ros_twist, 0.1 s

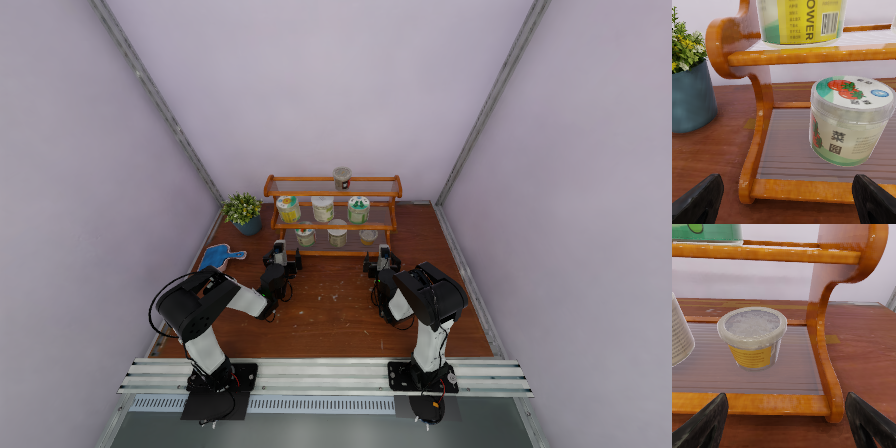R 389 -217 63, 99 -3 -15, -3 -100 3, 91. L 397 154 86, 99 3 -17, 2 -100 -4, 91. Camera -51 -62 780, 64 2 -77, 0 -100 -2

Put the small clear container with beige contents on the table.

right_twist: {linear: {x: 0.011, y: 0.045, z: -0.014}, angular: {x: 0.00, y: -0.03, z: 0.02}}
right_gripper: {position: 0.091}
left_twist: {linear: {x: 0.015, y: -0.067, z: 0.002}, angular: {x: -0.02, y: -0.02, z: -0.04}}
left_gripper: {position: 0.091}
